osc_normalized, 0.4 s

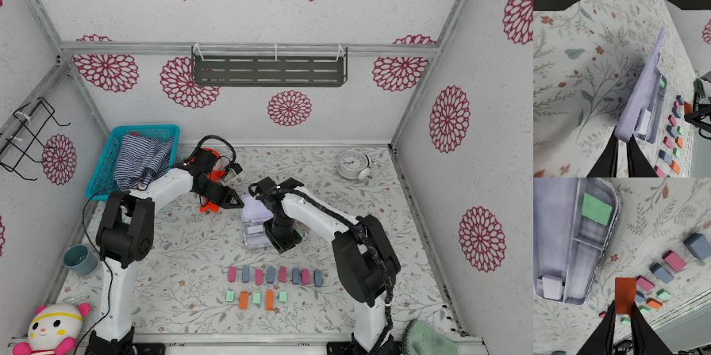R 271 -94 71, -11 5 -99, -83 -55 6, 19. L 431 32 63, 1 -72 -69, -64 -53 55, 11. Camera -111 -50 875, 63 -1 -78, -1 -100 0

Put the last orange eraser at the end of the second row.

[-0.496, -0.149, -0.010, 0.009, -0.012, 0.709, 0.84, 0.000, 0.000, 0.000, 0.000, 0.000, 0.000, 0.87]
